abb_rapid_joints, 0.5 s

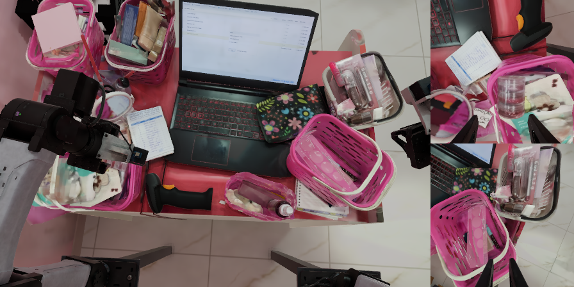R joints -19 87 94 -76 -20 -39, 327 -362 269, 44 21 -87, 41 -91 -1, 19. L joints -11 91 91 -85 3 92, 284 247 216, 9 -6 -99, -97 23 -10, 57. Camera 125 -13 860, 28 4 -96, 4 -100 -3
T_ROB_R: MoveAbsJ [-18.9,86.7,93.9,-75.8,-19.6,-39.4], vmax, fine, tool0;
T_ROB_R: g_MoveTo 19.0;
T_ROB_L: MoveAbsJ [-10.6,90.8,91.4,-85.2,3.0,92.2], vmax, fine, tool0;
T_ROB_L: g_MoveTo 57.1;

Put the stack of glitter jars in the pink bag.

T_ROB_R: g_MoveTo 19.4;
T_ROB_L: MoveAbsJ [-10.3,92.5,90.9,-87.0,2.8,92.3], vmax, fine, tool0;
T_ROB_L: g_MoveTo 57.9;
